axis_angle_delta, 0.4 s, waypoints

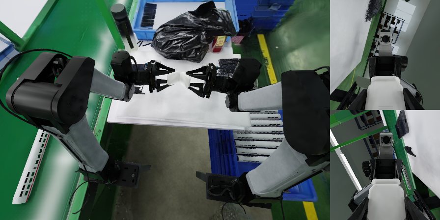R 357 -27 121, 12 99 -5, -34 0 -94, 53. L 367 38 118, 15 -99 -5, 34 0 94, 53. Camera 58 2 549, 37 10 -93, 12 -99 -6

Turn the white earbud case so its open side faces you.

right position: -0.2 0.0 0.0; rotation: 0.16 0.78 0.61 1.7; gripper: 4.1
left position: -0.1 -0.1 -0.2; rotation: -0.16 0.80 -0.59 1.5; gripper: 4.6
